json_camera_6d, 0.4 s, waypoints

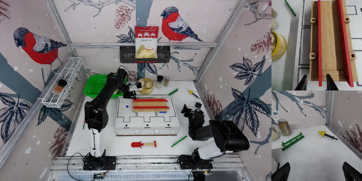R 434 130 887, 27 -60 76, 96 26 -14, 93. L -7 41 838, 63 48 61, 1 78 -62, 31. Camera 878, 0 -65 -76
{"right": {"position": [0.434, 0.130, 0.887], "rotation": [0.112, -0.761, -0.639, 0.956, 0.257, -0.140], "gripper": 0.093}, "left": {"position": [-0.007, 0.041, 0.838], "rotation": [0.778, -0.398, -0.486, 0.010, 0.781, -0.624], "gripper": 0.031}}

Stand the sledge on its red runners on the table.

{"right": {"position": [0.434, 0.130, 0.887], "rotation": [0.112, -0.761, -0.639, 0.956, 0.257, -0.140], "gripper": 0.093}, "left": {"position": [-0.003, 0.046, 0.837], "rotation": [0.768, -0.423, -0.481, 0.016, 0.764, -0.645], "gripper": 0.030}}
